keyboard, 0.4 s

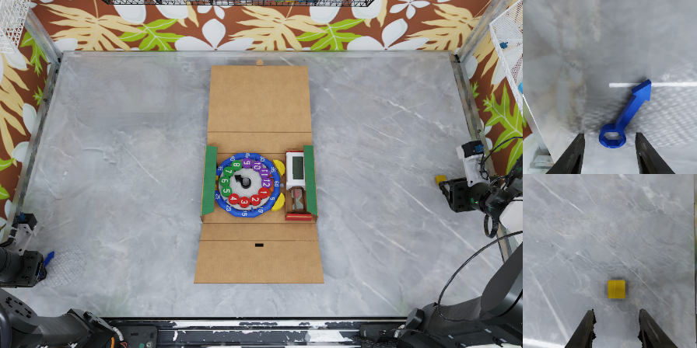R 443 806 339, -11 79 61, 99 0 17, 42. L -491 835 139, -4 100 1, 100 4 -3, 42. Camera 854, 0 91 41, 100 0 0

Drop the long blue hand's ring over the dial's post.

L> x5
